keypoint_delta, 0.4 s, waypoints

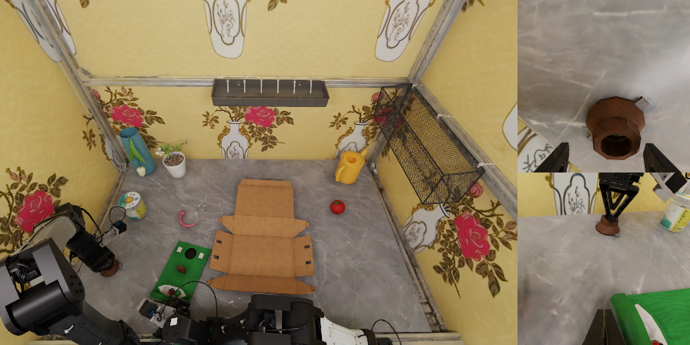R -293 800 186, -82 30 48, 45 -17 87, 0. L -498 799 314, -3 100 2, 84 3 -54, 59. Camera 845, 1 75 66, 100 -1 0

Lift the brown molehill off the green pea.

R500500500 L502515496508498493501502499
